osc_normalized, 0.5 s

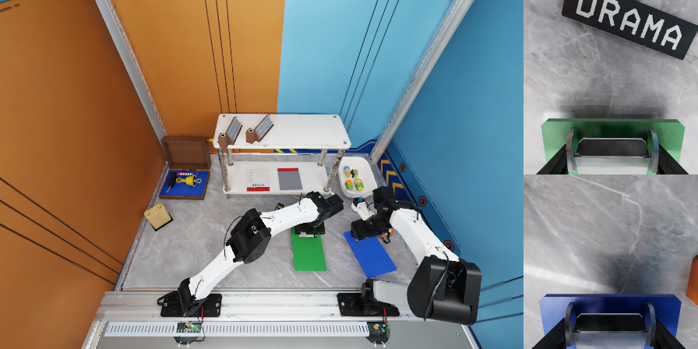R 232 -326 83, 19 5 -98, 25 -97 0, 68. L 257 -120 46, 18 0 -98, -2 -100 0, 68. Camera -143 75 863, 65 -1 -76, -1 -100 1

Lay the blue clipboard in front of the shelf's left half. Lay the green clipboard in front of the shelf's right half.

[-0.003, 0.002, 0.001, 0.000, 0.000, 0.000, -0.15, 0.001, 0.000, -0.086, 0.005, -0.004, 0.003, -0.15]
